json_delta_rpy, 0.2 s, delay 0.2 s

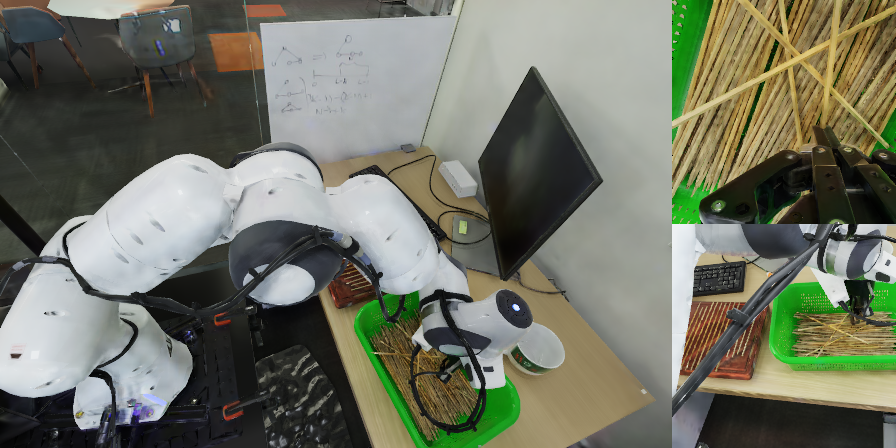R 636 -161 51, -3 6 -100, 87 49 0, 3. Camera 249 -327 875, 25 62 -74, 95 -31 6

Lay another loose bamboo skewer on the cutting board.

{"arm": {"position": {"x": -3.9, "y": 16.1, "z": 21.0}, "rotation": {"roll": -0.2, "pitch": 0.0, "yaw": 1.4}, "grip": 0.00}}
